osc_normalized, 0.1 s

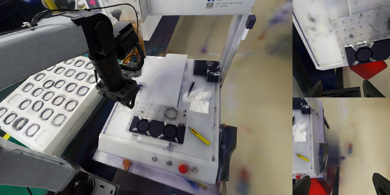R 274 -294 320, 48 0 -88, 2 -100 0, 92. L 258 189 156, -2 1 -100, -19 -98 0, 60. Camera 58 -17 522, 51 31 -80, 32 -93 -15

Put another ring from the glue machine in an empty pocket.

[0.000, 0.000, 0.000, 0.000, 0.000, 0.000, -1.00, 0.029, -0.085, -0.013, -0.002, -0.001, -0.006, -0.32]
